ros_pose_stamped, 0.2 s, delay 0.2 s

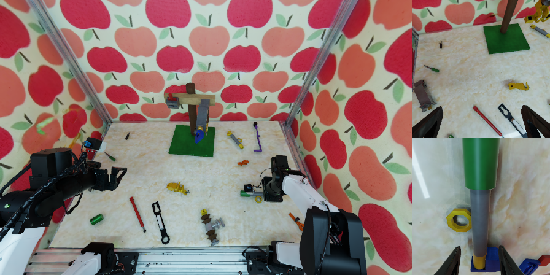R 250 -327 41, 19 0 -98, 98 -4 19, 46. L 236 267 291, 73 -18 -65, -23 -97 1, 96. Camera -59 -56 798, 65 0 -76, 0 -100 0
right_pose: {position: {x: 0.2496, y: -0.3265, z: 0.0412}, orientation: {x: 0.717, y: 0.690, z: 0.068, w: 0.065}}
right_gripper: {position: 0.0462}
left_pose: {position: {x: 0.2357, y: 0.2673, z: 0.2906}, orientation: {x: 0.903, y: -0.105, z: 0.413, w: 0.051}}
left_gripper: {position: 0.0956}

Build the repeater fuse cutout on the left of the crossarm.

right_pose: {position: {x: 0.2514, y: -0.3249, z: 0.0242}, orientation: {x: 0.719, y: 0.689, z: 0.071, w: 0.064}}
right_gripper: {position: 0.0458}
left_pose: {position: {x: 0.2357, y: 0.2670, z: 0.2905}, orientation: {x: 0.904, y: -0.105, z: 0.412, w: 0.051}}
